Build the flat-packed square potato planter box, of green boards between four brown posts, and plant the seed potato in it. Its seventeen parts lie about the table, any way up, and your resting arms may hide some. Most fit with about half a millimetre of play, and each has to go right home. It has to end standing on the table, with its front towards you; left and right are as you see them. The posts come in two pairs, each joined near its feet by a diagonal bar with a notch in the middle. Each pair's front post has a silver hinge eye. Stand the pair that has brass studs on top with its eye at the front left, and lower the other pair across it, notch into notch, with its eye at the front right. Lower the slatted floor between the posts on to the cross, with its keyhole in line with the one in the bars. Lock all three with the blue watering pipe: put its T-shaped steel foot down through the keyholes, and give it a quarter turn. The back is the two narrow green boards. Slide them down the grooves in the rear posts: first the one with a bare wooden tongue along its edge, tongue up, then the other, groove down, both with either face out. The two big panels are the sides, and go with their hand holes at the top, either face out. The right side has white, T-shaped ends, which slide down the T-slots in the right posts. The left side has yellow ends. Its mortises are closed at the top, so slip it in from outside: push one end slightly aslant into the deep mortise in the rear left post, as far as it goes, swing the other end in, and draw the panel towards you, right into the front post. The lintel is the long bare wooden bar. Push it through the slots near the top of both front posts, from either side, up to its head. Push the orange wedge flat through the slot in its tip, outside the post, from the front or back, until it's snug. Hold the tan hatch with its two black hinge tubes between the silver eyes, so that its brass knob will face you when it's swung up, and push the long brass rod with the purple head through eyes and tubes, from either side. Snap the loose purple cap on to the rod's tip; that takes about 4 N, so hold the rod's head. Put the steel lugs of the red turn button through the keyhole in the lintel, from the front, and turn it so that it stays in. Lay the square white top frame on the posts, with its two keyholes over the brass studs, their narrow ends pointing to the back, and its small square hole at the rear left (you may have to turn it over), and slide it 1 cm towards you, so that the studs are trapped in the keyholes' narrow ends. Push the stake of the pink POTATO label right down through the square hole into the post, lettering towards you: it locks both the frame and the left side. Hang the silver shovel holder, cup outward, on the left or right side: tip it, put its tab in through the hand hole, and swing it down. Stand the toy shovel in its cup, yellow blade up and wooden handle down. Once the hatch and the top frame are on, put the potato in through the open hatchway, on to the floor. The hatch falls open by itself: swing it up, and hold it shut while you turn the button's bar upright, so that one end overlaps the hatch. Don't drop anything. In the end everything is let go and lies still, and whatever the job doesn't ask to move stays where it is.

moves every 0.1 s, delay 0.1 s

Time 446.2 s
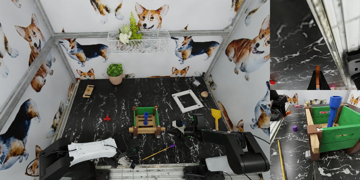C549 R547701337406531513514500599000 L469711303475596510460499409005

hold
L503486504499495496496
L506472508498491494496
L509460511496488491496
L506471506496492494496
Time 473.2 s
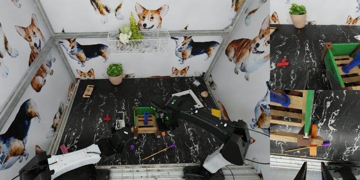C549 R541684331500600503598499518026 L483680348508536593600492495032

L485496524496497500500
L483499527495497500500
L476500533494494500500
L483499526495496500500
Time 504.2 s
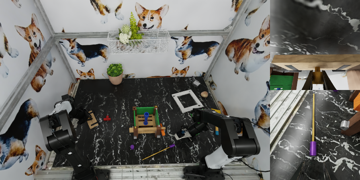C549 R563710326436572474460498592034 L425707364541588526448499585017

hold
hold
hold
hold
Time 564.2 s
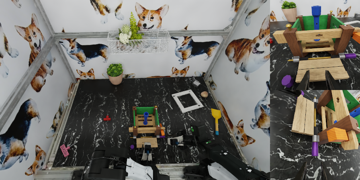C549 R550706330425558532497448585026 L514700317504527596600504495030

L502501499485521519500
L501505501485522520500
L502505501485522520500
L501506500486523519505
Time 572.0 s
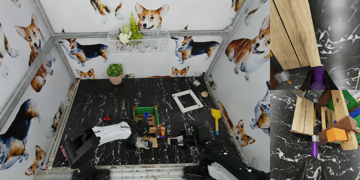C549 R550706330425557532497448585026 L495714320501600499484500401021

L497493498
L500493500
L501493501
L503493502
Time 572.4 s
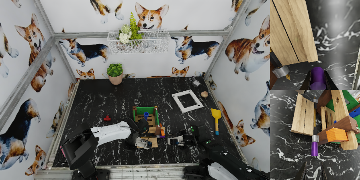C549 R550706330425557532497448585026 L494713319499600498484498401021

L503495502
L502497502
hold
hold
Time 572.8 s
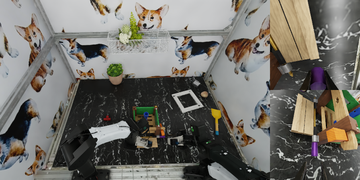C549 R550706330425557532497448585026 L495711319501600499484499401021

hold
R508486499496501505506 L502477502498497499490
R516472497492501509506 L504454504495494498490
R515464498488501514507 L507443508490488496490
R505463493484497518500 L506446506485484495490
R495470488480495520500 L501462500480481497490
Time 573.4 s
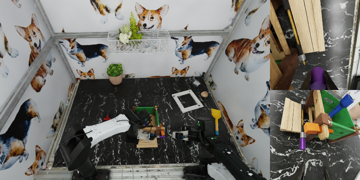C549 R556697335423552537507449586033 L499697324508600498490499400021

R492473489477495522500 L501475496476481499490
R491472494478497523500 L503485495474481499490
R490470498478498524500 L506487497474480498490
R488469500478499524505 L508487499475480496490
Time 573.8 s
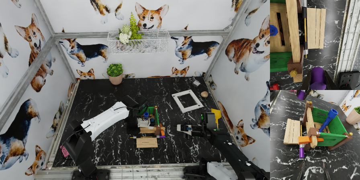C549 R554688336413542527512466593034 L501685328516597483508482402021

R487467502478499524505 L511487500476480496490
R487467506479499524500 L512488501476480495490
R486467509480500524500 L513490501476479495490
R486468510481500522500 L513491502476479495490
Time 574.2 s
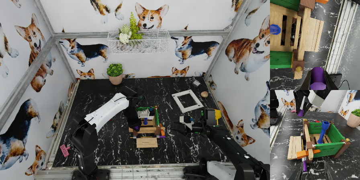C549 R551680338406527522519488597038 L504679332527592470525464410021

R485472508482499521500 L514491503476479494490
R485478507483499519500 L516492505476479494490
R486481508484500517500 L517493507476479493490
R484480509486500516500 L517493508476479493490
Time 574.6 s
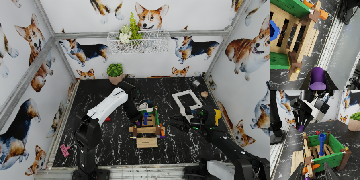C549 R547673342403512519520507598038 L507675335541583462538446425021

R483477511488501516500 L517493508476479493490
R475483515489503516500 L517494507476480493490
R467487517489504517500 L517494507476480493490
R472489515492505514500 L514497506480485495490
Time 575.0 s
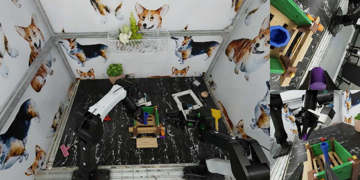C549 R540671345401501515515525596038 L510672338555572457547431445021

R486488511497506511500 L515498509481484494490
R499484508502507507500 L516498512481483494490
R502488506502506505500 L518498515479480492490
R502494505500505503500 L518499516478479492490
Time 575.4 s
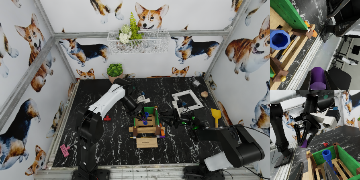C549 R534669347402494516514531594038 L513669341565562456550422463021

R502497504500504502500 L518501516477479492490
R502499504499504502500 L518499516478479491490
R502500503499503501500 L515498513484485493490
R501502502 L513494512486486492490
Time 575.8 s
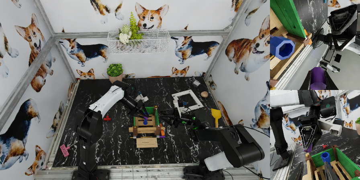C549 R534667348402492519516530594038 L517670345577550460551414490021

R501504500 L513490512489487492490
R500504499 L511492510489487492490
R500503499 L509492509492490493490
L509493509492491493490
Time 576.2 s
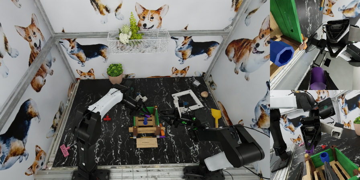C549 R534668348402492521517531594038 L520670347583542465547412507021

L509493510492491493490
L509494510491490493490
L509493510492490493490
L507493509495493494490
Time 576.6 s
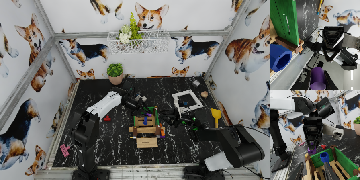C549 R534668348402492521517531594038 L521669349588537470543412519021

L506493507498496495490
L504494505500498496490
L502496502500500496490
L501497500500500497490
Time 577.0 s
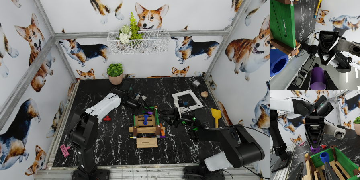C549 R534668348402492521517531594038 L523668351590534473540412524021

L501498499
hold
L501498499
hold
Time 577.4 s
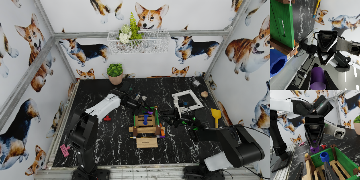C549 R534668348402492521517531593038 L523668351591532473539411524021

hold
hold
hold
hold
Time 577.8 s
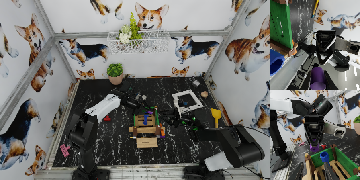C549 R534668348402492521517532593038 L523667351591531474538410523021

R489499502
R481499504501499501500
R479498507
R481496513502502501500
R485493514503503502500
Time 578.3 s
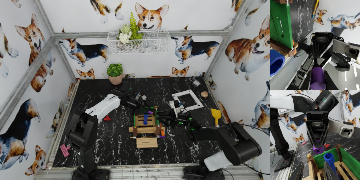C549 R529669347402493517513533593038 L523667351591531474538410523021

R486493513503503502500
R488495512502503501500
R493494510503503501500
R493493509503503501500
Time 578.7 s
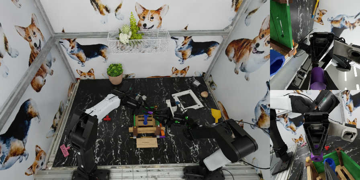C549 R525669349402492517513533593038 L523667351591531474538410523021

R492495509503503501500
R490495509502502501500
R490495510502502501500
R493496509502502501500
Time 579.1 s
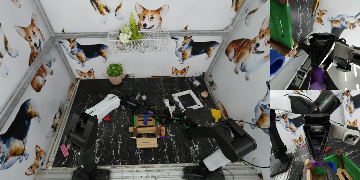C549 R522668349402492517514532594038 L523667351591531474538410523021

R496496508502502501500
R498497507502502501500
R498496507502502501500
R498495507502502501500
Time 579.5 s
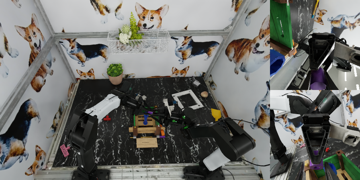C549 R522669350402492517514533594038 L523667351591531474538410524021

R498495506503502501500
R499495505502502501500
R499497503
R500498501
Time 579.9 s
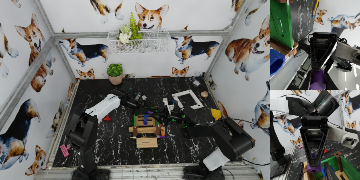C549 R521668351402491519515532594038 L523667351591532473538411524021

hold
hold
R500499500501500500462
R500499500501500500462
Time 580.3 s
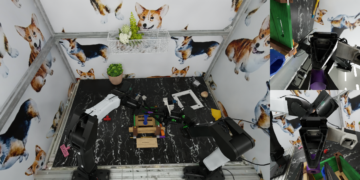C549 R521668351402491519516531594030 L523667351591532474538411524021

R500499500501500500480
R500499500501500500480
R500499500500500500480
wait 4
L500500500500500500514
L499500500500500500514
L496499501500500500513
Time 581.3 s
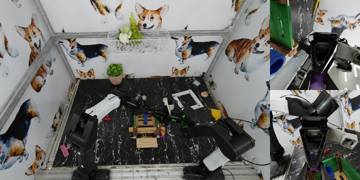C549 R521667351402491519515531594021 L523667351591532474538411524028

L493498502
L488496505
L483493507
L486492507
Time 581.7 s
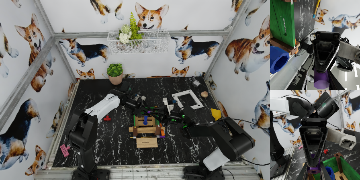C549 R521667351402491519515531594021 L521668351591533473539411524035

L488492507
L490495505
L490495506
L490496507
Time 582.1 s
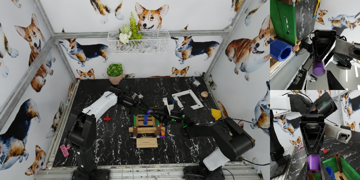C549 R521667351402491519515531594021 L517665352591533474539411522035

L490497507
L491499507
L491500508497500499500
L494502507497500499500
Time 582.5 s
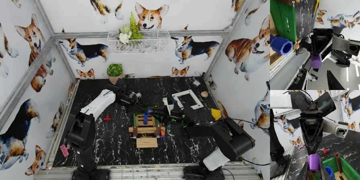C549 R521667351402491519515531594021 L514663352591533474539410521035

L497503506497500499500
L499503505497500499500
L500502506497500499500
L500502507
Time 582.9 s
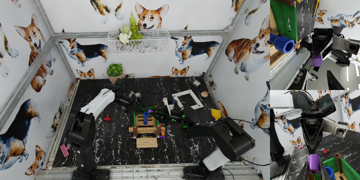C549 R521667351402491519515531594021 L513663353591533474539410521035

L500502507
L499502506
L499501503
hold
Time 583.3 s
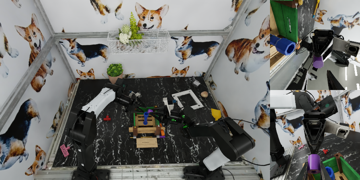C549 R521667351402491519515531594021 L513664354591532473538411523035

hold
hold
hold
hold
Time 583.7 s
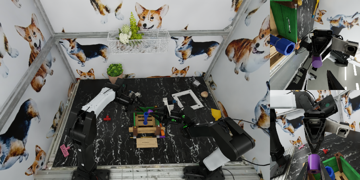C549 R521667351402491519515531594021 L513664354591532473538410523035

hold
L497497498508502500500
L494493497516505500500
L492490495523507500500
L490489495527508501500
R493501497493498497490 L488493493529508502500
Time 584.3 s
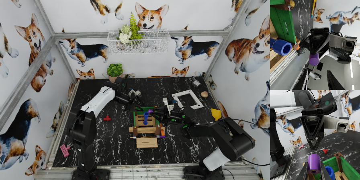C549 R521667351402491519515531594021 L512662354591533473536407510035

R487503495485497494490 L487492492530508503500
R481503493479496492490 L487491491532508502500
R477503494476496491490 L487489491533509502500
R477507496473496489490 L487491492534509502500
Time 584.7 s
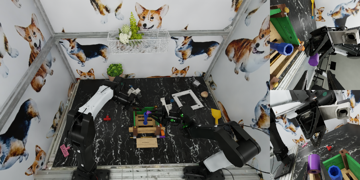C549 R518667348401497516514541590021 L510660352589539475536408484035

R477511496471497488490 L486494492533509502500
R478511496470497488490 L486496493533509502500
R478511494470497488490 L486498492532508503500
R479509493471496488490 L487501492531508503505
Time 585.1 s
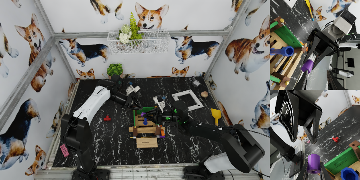C549 R511668346401511511516562577021 L507657351587545480532417455035

R479508492472496488490 L487502493531508503505
R479508492472496488490 L487502495533509502500
R478511491471496488490 L487502497533509502500
R484513494477497490490 L488502497534508502500
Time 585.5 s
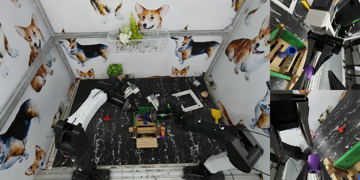C549 R505668344403523504520577561021 L504657348585550484528431433039

R491512496485498493490 L488502497534508502500
R496509498492499496490 L488502498534508502500
R496504500496498498490 L488502500534508502500
R495501501 L489503500534508502500
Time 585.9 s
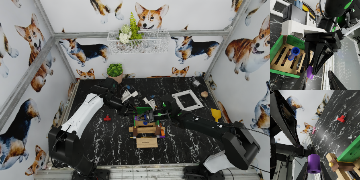C549 R503671342405530499526584548021 L501657345585553491521452415039

R495500501 L489504500534508502500
R495498501 L489504500534508501500
R497498499 L489504501534508501500
R497498498 L489505501534508501500
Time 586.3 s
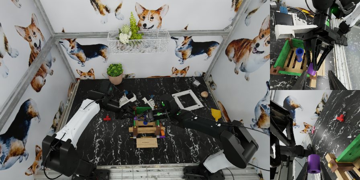C549 R502671343405531498527584547021 L498659344584553498513477403039

R498498498 L490505501535508501500
R499499499 L490505501535508501500
L490505502535508501500
L490506502534507501500
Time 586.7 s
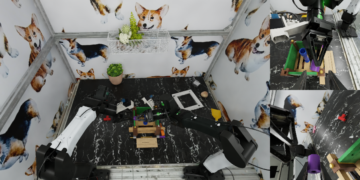C549 R502671343405531497525584547021 L496661342585552505504505400039

L491506503531506501500
L493505503527505501500
L494504504524504501500
L494505503522504501500
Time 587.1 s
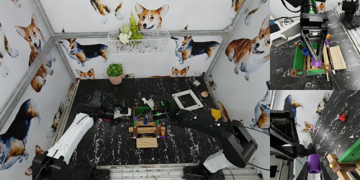C549 R502671342405530496525584547021 L493663341586550512497528404039

L494506502521504501500
L494504501519504501500
L496502501515502500500
L498499501511501500500
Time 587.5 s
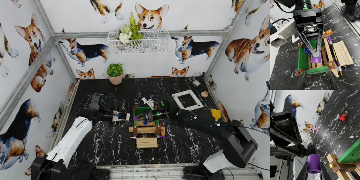C549 R502671343405530496525584548021 L492666341586548515492543410039

L499498501508500500500
L499498501506500500500
L499499501504500500500
L499499500504499500500
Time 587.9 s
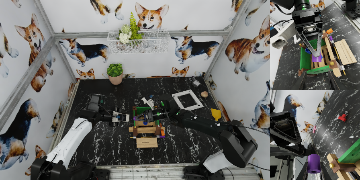C549 R502671343405530496525584548021 L491666341586547517491547412039

L499499500503499500500
hold
hold
L500502502
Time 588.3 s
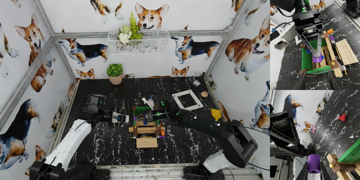C549 R502671343405530496525584548021 L491665341587546518491551414039

L500503501
L499503501
L500502500
hold
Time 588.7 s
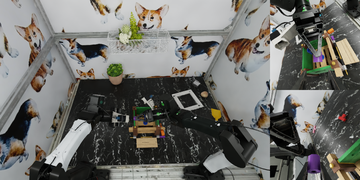C549 R502671343405530496525584548021 L491665341587546519491551414039

hold
L507504500
L513507500500500499500
L518510502
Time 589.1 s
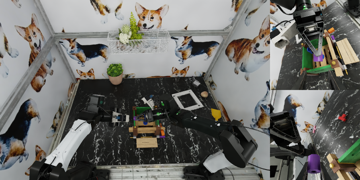C549 R502671343405530496525584548021 L492666342586547520492550414039

L520510503
L518505507
L515505508
L513504508
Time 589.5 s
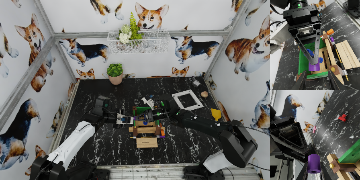C549 R502671343405530496525584548021 L497669341587547519492550413039

L512504507
L511503506
L510504505
L510504504
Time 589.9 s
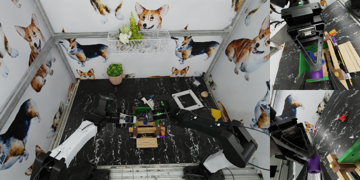C549 R502671343405530496525584548021 L500671343586546520493550414039

L510505503
L508503503
L506502503
L504501502
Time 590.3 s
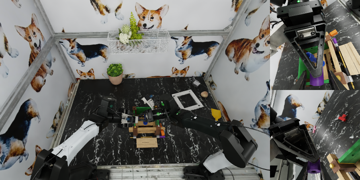C549 R502671343405530496525584548021 L502672343586546520493550414039

L503501501
L503501500
L503501500
L503501500
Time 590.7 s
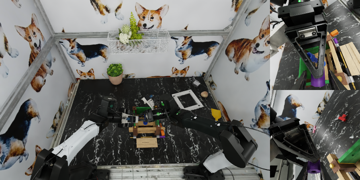C549 R502671343405530496525584548021 L502672344586546520493550414039

L502501501
hold
hold
L500499500501500500461
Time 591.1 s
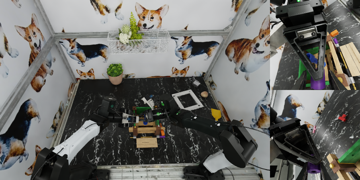C549 R502671343405530496525584548021 L503672344586546520493550414039

L500499500501500500461
L500499500501500500480
L500500499501500500480
L500500499501500500480
